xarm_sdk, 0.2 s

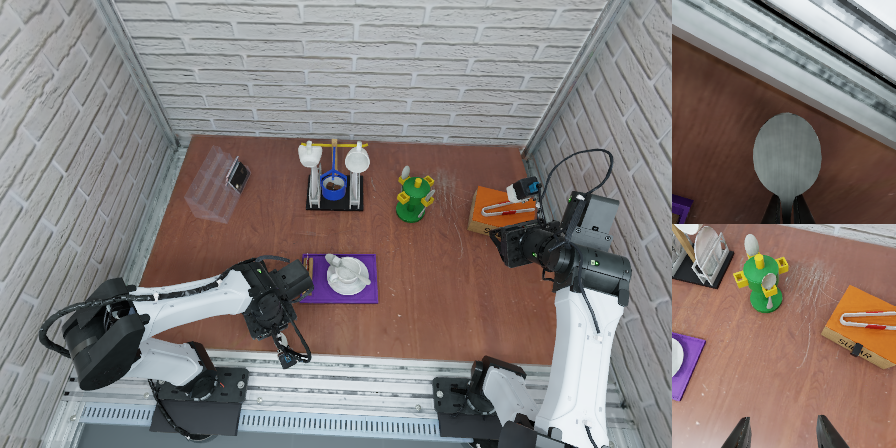R 250 -309 294, 68 21 -70, 29 -96 -1, 40. L 122 157 51, 1 2 -100, -48 88 1, 9. Camera -150 -5 932, 54 3 -84, 4 -100 -1
right.set_servo_cartesian([250.1, -308.8, 294.2, -179.3, -45.6, 16.3])
right.set_gripper_position(358)
left.set_servo_cartesian([122.1, 157.3, 50.6, 179.6, 1.0, -151.4])
left.set_gripper_position(84)

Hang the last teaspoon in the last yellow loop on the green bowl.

right.set_servo_cartesian([250.1, -308.8, 294.2, -179.3, -45.5, 16.2])
right.set_gripper_position(362)
left.set_servo_cartesian([122.9, 156.3, 57.6, 180.0, 1.0, -151.4])
left.set_gripper_position(0)
